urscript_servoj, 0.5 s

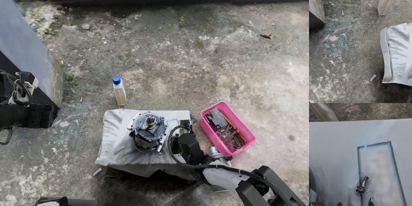R joints 37 96 31 26 9 27, 326 -92 269, 70 35 -62, 23 -94 -26, 24. L joints 12 77 99 -84 6 12, 274 355 549, 49 1 -87, -1 -100 -2, 92. Camera 37 -3 1085, 49 1 -87, 6 -100 2
servoj([0.6530, 1.6768, 0.5361, 0.4491, 0.1576, 0.4636]) # right
rq_move(188) # right
servoj([0.2136, 1.3356, 1.7259, -1.4700, 0.0976, 0.2146]) # left
rq_move(0) # left

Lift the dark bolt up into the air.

servoj([0.6413, 1.7950, 0.6080, 0.5567, 0.2008, 0.4780]) # right
rq_move(186) # right
